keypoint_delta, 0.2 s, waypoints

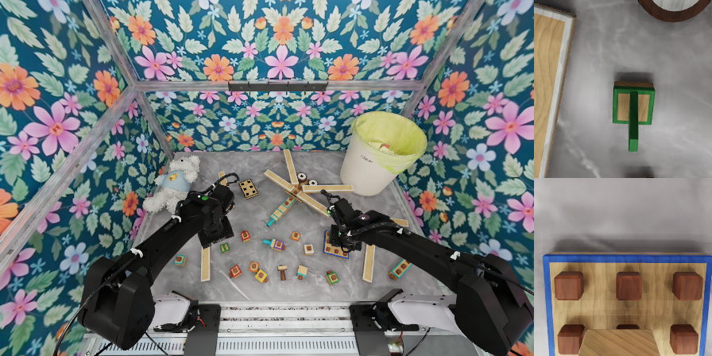R 270 732 278, 5 98 21, 97 0 -24, 31. L -170 690 270, -5 100 5, 90 2 43, 56. Camera 799, 0 78 62, 100 0 0

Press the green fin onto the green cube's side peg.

R505504498534498498475498512 L501520507516499488505503490
